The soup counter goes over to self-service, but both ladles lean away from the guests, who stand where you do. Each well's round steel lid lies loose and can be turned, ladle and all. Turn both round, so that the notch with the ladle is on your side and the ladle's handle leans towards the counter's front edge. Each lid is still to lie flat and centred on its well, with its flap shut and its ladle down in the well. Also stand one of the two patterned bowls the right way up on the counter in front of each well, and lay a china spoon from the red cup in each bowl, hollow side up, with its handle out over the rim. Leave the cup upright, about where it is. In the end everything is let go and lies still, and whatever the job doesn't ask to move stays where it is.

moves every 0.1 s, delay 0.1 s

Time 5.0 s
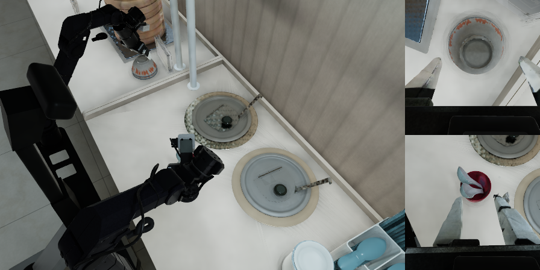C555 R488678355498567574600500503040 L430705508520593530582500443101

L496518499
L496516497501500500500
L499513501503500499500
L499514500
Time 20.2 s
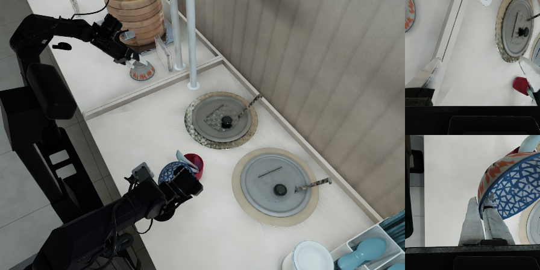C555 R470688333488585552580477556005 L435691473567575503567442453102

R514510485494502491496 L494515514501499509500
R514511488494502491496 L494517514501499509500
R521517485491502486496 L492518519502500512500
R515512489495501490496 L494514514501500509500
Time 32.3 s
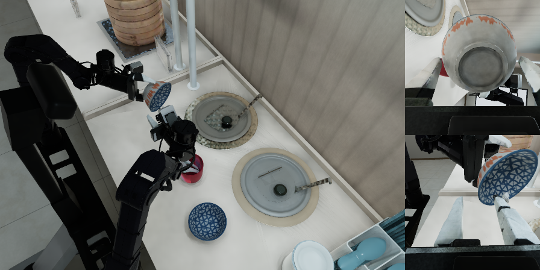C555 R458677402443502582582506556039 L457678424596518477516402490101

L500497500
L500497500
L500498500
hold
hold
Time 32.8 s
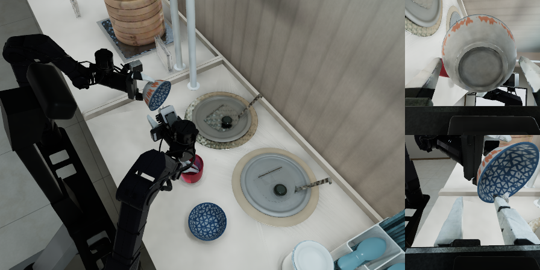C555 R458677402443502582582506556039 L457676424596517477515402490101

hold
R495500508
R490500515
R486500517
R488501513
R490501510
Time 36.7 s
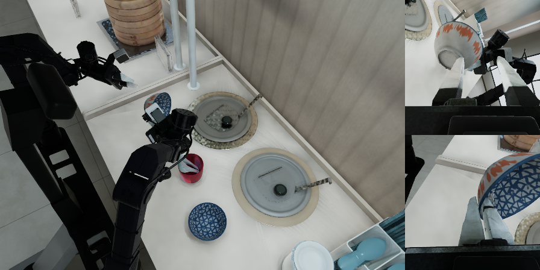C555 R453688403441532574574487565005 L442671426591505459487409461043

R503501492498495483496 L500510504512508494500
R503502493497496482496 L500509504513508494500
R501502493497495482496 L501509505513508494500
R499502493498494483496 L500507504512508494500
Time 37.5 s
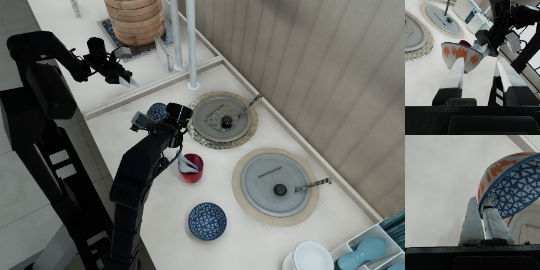C555 R456697395457569558550464579005 L441673426578504438453439436043

R498503493497494483496 L500506504511508494500
R498503494497494483496 L500507504511508495500
R497503494498494482496 L500506504510507496500
R497504494498494482496 L501505504507506497500
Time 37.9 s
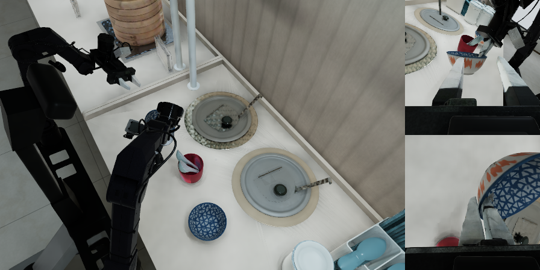C555 R456702391473582550534460585005 L440675426570509429437459433043

R496505492497493483496 L501504503506505498500
R496506492496493483496 L500505503506504499500
R496507492496494483496 L499504503505504499500
R496508492497494484496 L500504503504504499500
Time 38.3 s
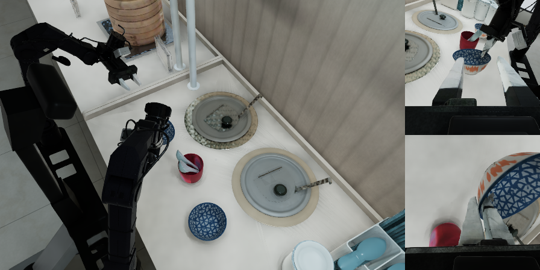C555 R457706388491590542516459590005 L440675426565513425429473435043

R496508493497494484496 L500505503504504500500
R497509494498495486496 L500505503505504500500
R496510496499495489496 L500504503505504500500
R497513497499497492496 L500504503505504499500
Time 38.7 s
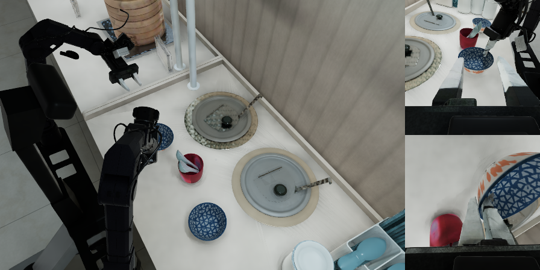C555 R457711384508592537501463593005 L440675426560516421423485438043

R498514499499498495496 L500505503505504499500
R499512500499498496496 L499505502504503500500
R500510500 L499505502503502501500
R500507501 L499504502503502501500
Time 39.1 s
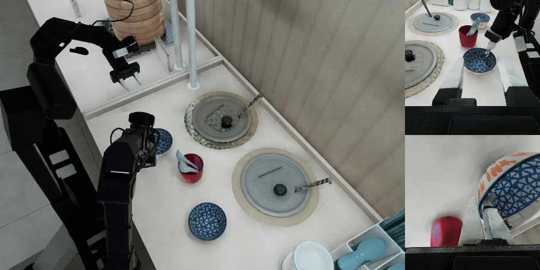C555 R456716383514592535496465594005 L440676427556520419419494442043

R500506501 L499504502503502501500
R501506502 L499504502502502501500
R501507501 L498504501502502500500
R501508500 L498505501503502501500
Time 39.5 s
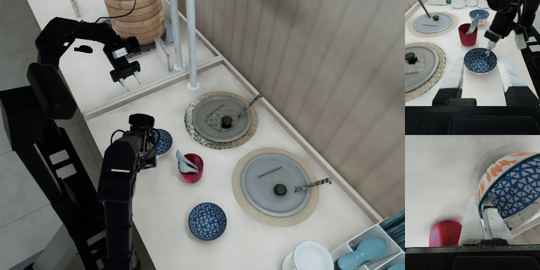C555 R456718384514592537495463593005 L440676427554522419416501445043

R501507499 L498505501
R501506497 L499503501
R501505497 L499504500
R501505496 L498504500
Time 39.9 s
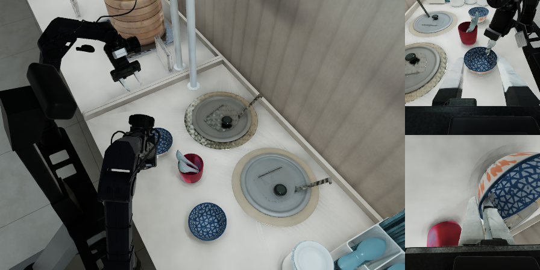C555 R456718385515591539495461592005 L440676427553524419416503446043

R501505497 L498504500
R501505497 L499503500
R501505497 L499502500
R500504498
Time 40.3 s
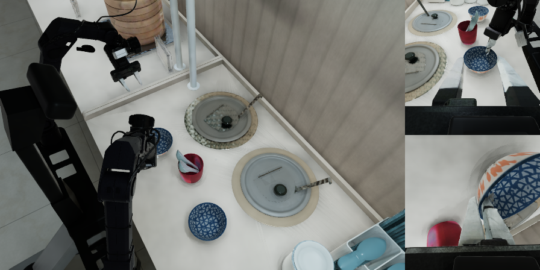C555 R456718385515591539495461592005 L440677427552525418416502446043

R500504498
R500504497
R500504498
R500504498
R500504498
R500504498
R500504498
R500504498
R500504498
R500504498499500500526
R500504498499500500526
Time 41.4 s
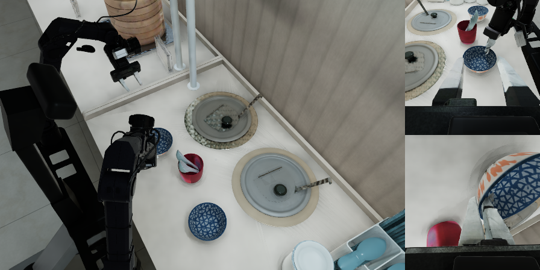C555 R456719385515591539495462592008 L440677427552525418416501446043

R501501498499500500518
R501495502
R501494502
R501495501
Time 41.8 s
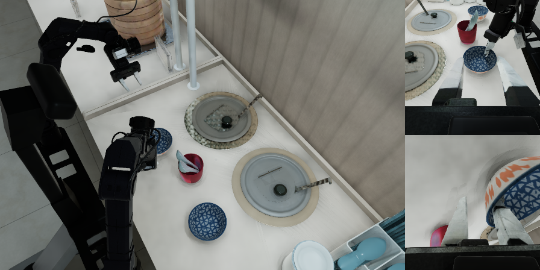C555 R456721384514592536495464593029 L440677427552525418416501446043

R501496501
R501497501
R500498501
R499481494501501500500
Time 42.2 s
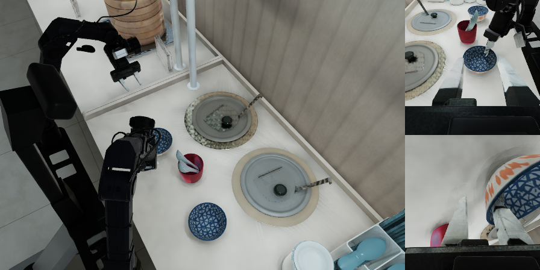C555 R456721384515592536495464593029 L440677427552525418416501446043

R498464487500502500500
R504452485501506502500
R510450485502509503500
R520454485501514504500
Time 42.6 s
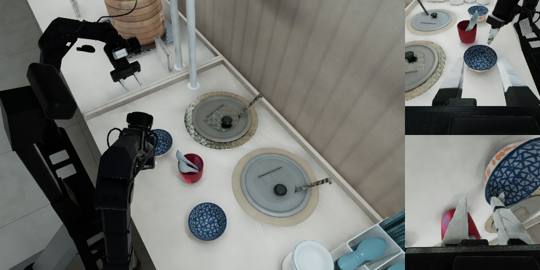C555 R457710378515593532501467594029 L440677427552525418416501446043

R527457485500518505500
R528466487499519506500
R526474488498519506500
R521485491497520506500
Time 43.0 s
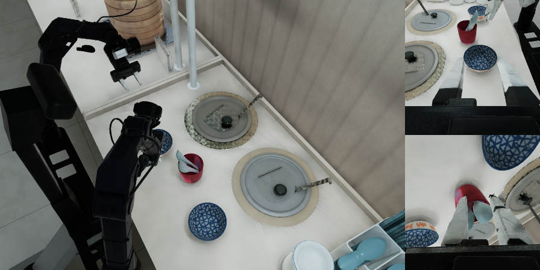C555 R465695371515595527525470592029 L440677427552525418416501446043

R517493494497520506500
R513500495496518506500
R512502495496518506500
R512502495496518506500
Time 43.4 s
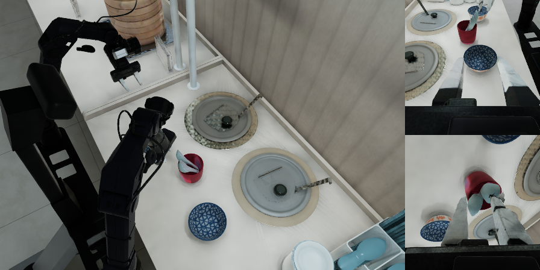C555 R471691368513597519552477582029 L440677427552525418416501446043

R512501495496518507500
R512502495496519507500
R513502496496519506500
R512503496496517506500
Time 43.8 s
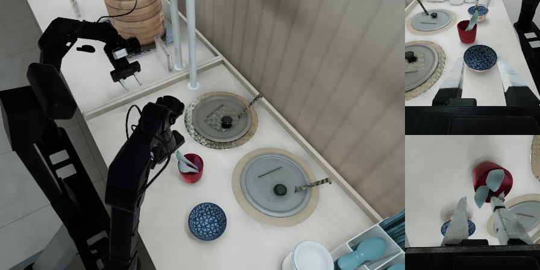C555 R475691365508599512574486566029 L440677427552525418416501446043

R510503497497514505500
R509503497497512504500
R508502497497512504500
R508502498498512504500
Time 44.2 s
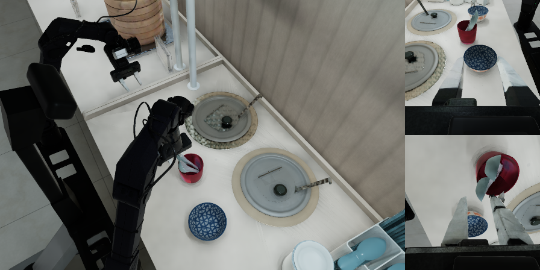C555 R478691363503600507586494551029 L440677427552525418416501446043

R508502498498512504500
R506502498498508503500
R504502500499503501500
R501502501
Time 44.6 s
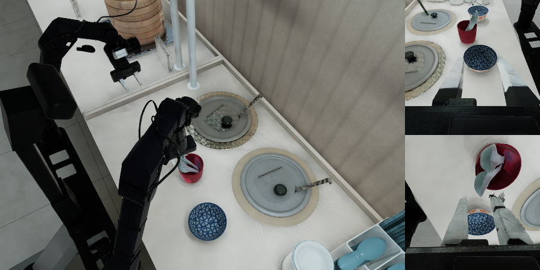C555 R480691362500600505592498540029 L440677427552525418416501446043

R500502501
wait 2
R502512500500501500500
R503522500500503499500
R502517497
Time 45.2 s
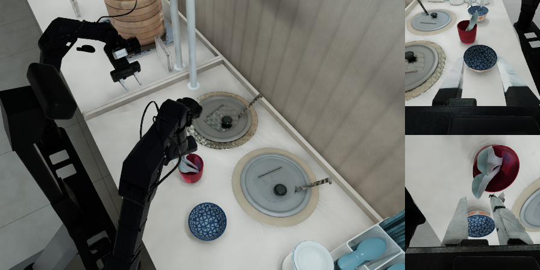C555 R481693363500600506592498538029 L440677427552525418416501446043

R500514497
R500513499500500500500
R500515498
R500511499499500501500
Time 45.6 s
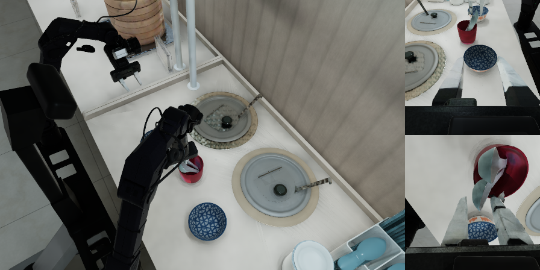C555 R481700363500600505593498537029 L440677427552525418416501446043

R500509499
R500508500
R499509499499500501500
R500509499
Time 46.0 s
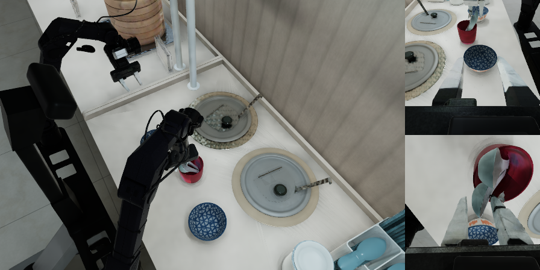C555 R481703362500600504593499536029 L440677427552525418416501446043

R500510500498500501500
R500510500
R499507500
R500504499499500500470
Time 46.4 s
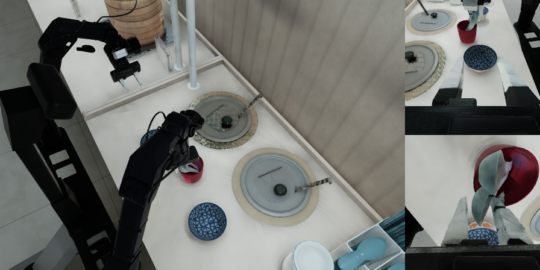C555 R481706362499600503593500536029 L440677427552525418416501446043

R500501499500500500470
R500501500500500500484
R499502499499500500488
R500502499500500500489
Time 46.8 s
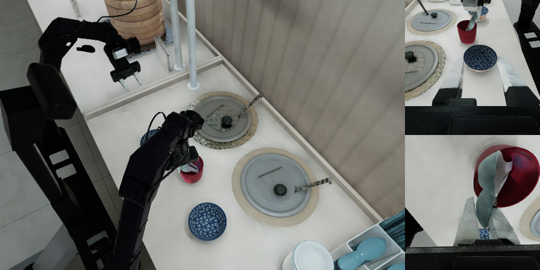C555 R481706362499600503593500537012 L440677427552525418416501446043

R499502500500500500489
hold
hold
hold
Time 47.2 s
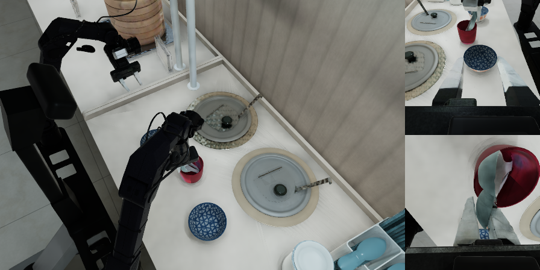C555 R481706362499600503593500536012 L440677427552525418416501446043

hold
R497486498501500499490 L506495493496501504500
R496472497503499498490 L512490486492502509500
R495467497505499498490 L513489485493502507500
R496459500508499496490 L514488485493502506500
R496455499508499496490 L515487484493502508500
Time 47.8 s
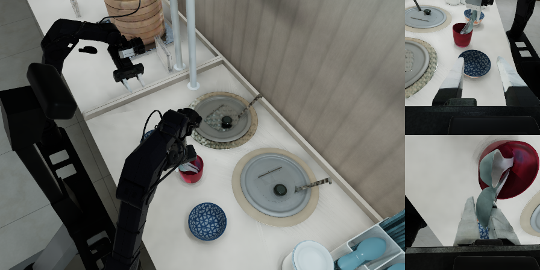C555 R480700360499600503593499536012 L444675423549523416417484447043

R496459500508498496490 L514488484494503506500
R496460503510495496490 L508493491497502502500
R494459505511492496490 L503497497
R494459510514488496490 L501498499
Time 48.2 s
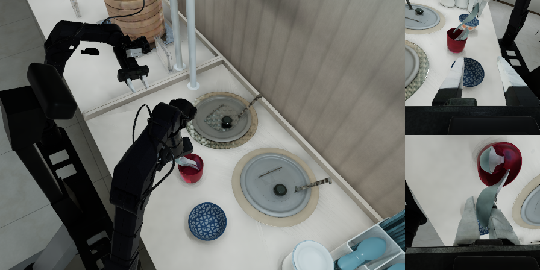C555 R478687360503599511591493540012 L447672419545521413417474450043

R494462512516485497490 L500498499
R494467512516485497490 L500498499
R494469511515486497490 L501497499
R494473512516486497490 L500498500
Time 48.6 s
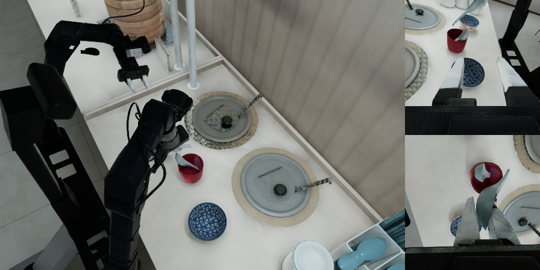C555 R476677365501596527581483556011 L448672419545521413417474450043

R495477513516485497490
R495484510515485497490
R495490509514486497490
R496494507514487497490
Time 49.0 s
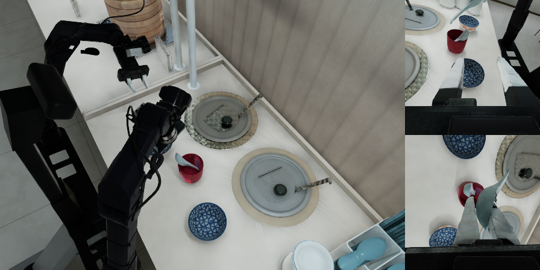C555 R473672371495589545566469568011 L448671419545521413417474450043

R496496507515487497490
R497497507514486497490
R497497507514486497490
R497498508514487497490
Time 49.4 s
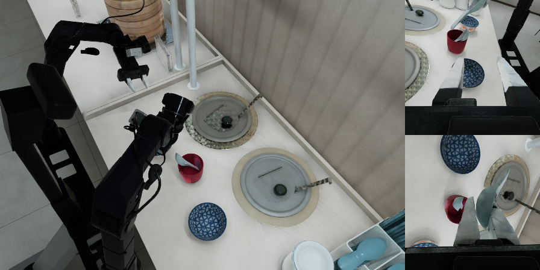C555 R470673376486580558549455574011 L448671419545521413417474450043

R497499508514487497490
R497499508514487497490
R498499508513487498490
R498500509513487498490
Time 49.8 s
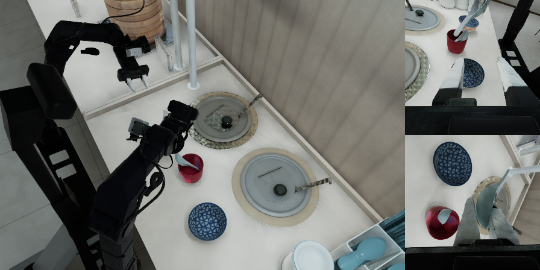C555 R468675380474569567532440573011 L448671419545521413417474450043

R499501510513487497490
R498504510512486497490
R498504510512486498490
R499504510511488498490
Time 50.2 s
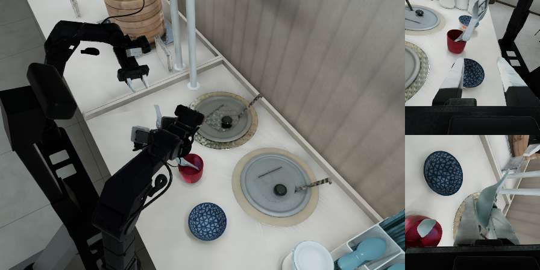C555 R466676384461557572515427566011 L448671419545521413417474450043

R500503509509490498490
R499502508508492499490
R501500505505496499490
R501499504505495498490
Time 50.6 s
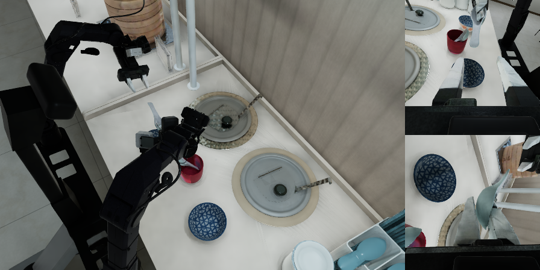C555 R464678387452550572505420559011 L448671419545521413417474450043

R499498505507493498490
R499499506507493499490
R500499506507494499490
R502497505504497499490
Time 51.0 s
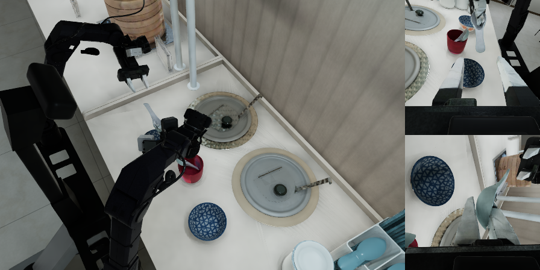C555 R463680388445546570499416554011 L448671419545521413417474450043

R503495503
R503493502
R502493501
R502493500
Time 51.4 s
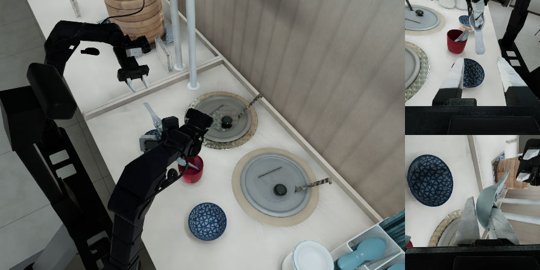C555 R463680389444545570498415553011 L448671419545521413417474450043

R502493500
R501495500
R501496500
R500497500
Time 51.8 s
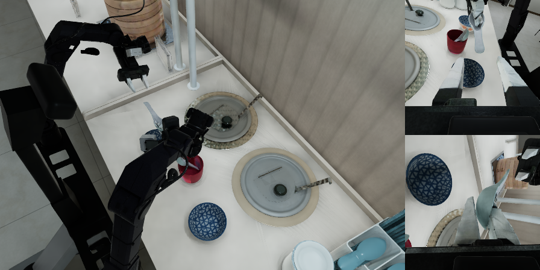C555 R463680389444544570497415552011 L448671419545521413417474450043

R500498500
hold
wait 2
L502501496499499500500
L503503493
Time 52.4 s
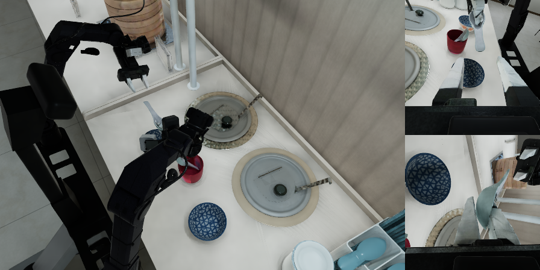C555 R463679389444544570497414552011 L448671419546521414417474450043

L501504489498499500500
L500503489498498500500
L500503488498498499500
L502503487498498500500
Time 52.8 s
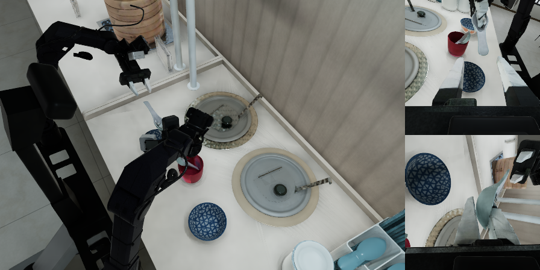C555 R463679389444544570497414552011 L450673416548518414419472449043

L503504485
L504504486
L503503489
L502502491
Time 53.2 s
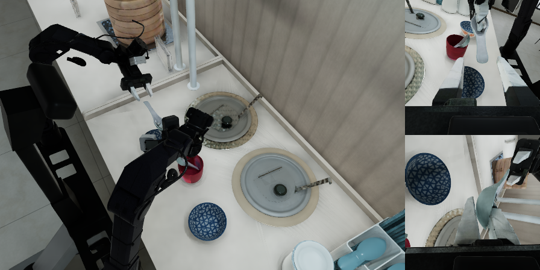C555 R463679389444544570497414552011 L452674411549516415420471448043

L502502492
L503501492
L503502492
L503502492
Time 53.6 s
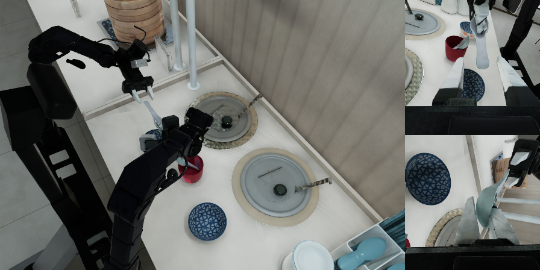C555 R463679389444544570497414552011 L453674409549516415420471448043

L502502493
L501502496499499501460
L500501498499499501460
L499502499500500500472
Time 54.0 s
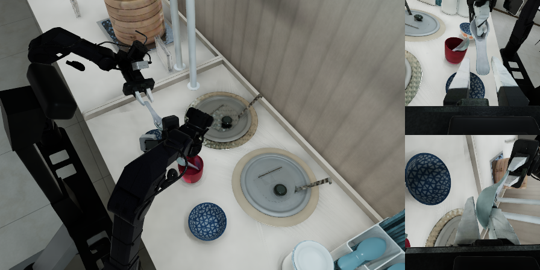C555 R464679389445544570497414552011 L454674407550516415420471448023

L499501500501500500484
L499501500500500501484
L500500500500499500484
hold
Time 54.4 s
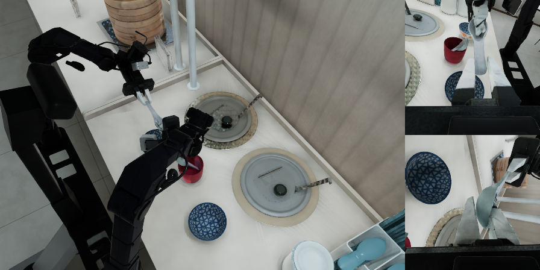C555 R464679389445545570497415552011 L454674407549516415420471448017

hold
hold
hold
R500500500501500500529
R500500500500500500529
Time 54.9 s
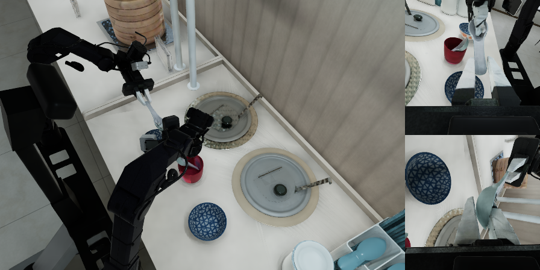C555 R464679389444544570497414551015 L454674407550516415420471448017

R501500500500501499521
R501501500
hold
hold
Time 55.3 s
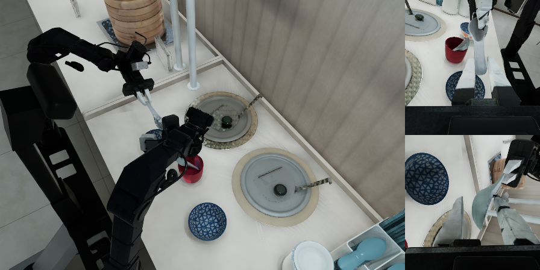C555 R464678389444543571497414550039 L454674407551516415420471447017

R501502500
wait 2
R508495490
R517488479499501500500
R519487481
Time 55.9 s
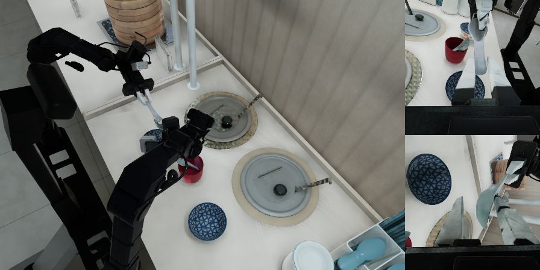C555 R464678387443544570497414552039 L454674407550516415420471447017

R520486484499506500495 L492511501508497502490
R518489482496507501495 L484522502515493504490
R515492485493511501500 L483519501513493504490
R513496491492514501500 L486512500509496502490
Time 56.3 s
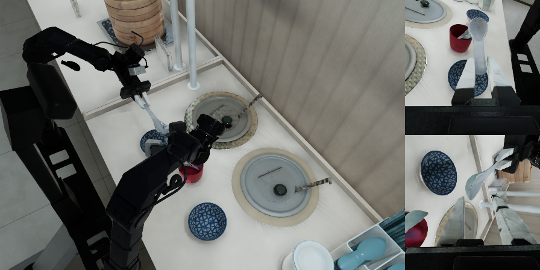C555 R470675380448547571503418557035 L451680408555528421425475439017

R507499495492514501500 L489511500508497502490
R503503496491515502500 L490512500508496502490
R501503497491514502500 L490512499508496501490
R498502497491513502500 L490512500509497501490
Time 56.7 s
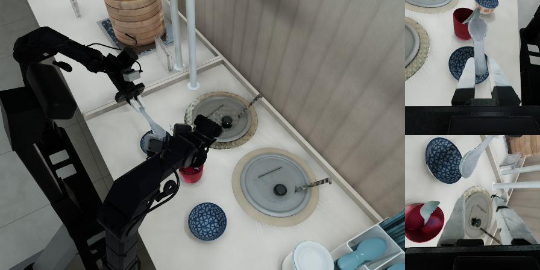C555 R475676378463557574519427566035 L447686408558539429430480432017

R498502498490514503500 L490511500509497501490
R498503499490513503500 L490511500508496502490
R498504499490513502500 L490511499508497502490
R498504499490513503500 L491511500508497501490
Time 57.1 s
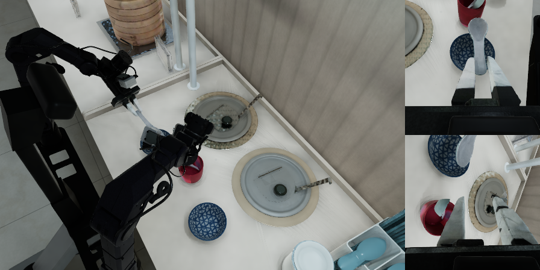C555 R476679377477567571538439570035 L443691409561548437434487426017

R497503499490513503500 L492511500508497500490
R498504499490513503500 L491511499507497501490
R498504500490513503500 L492511499506498501490
R498505500490513503500 L494511499506498501490
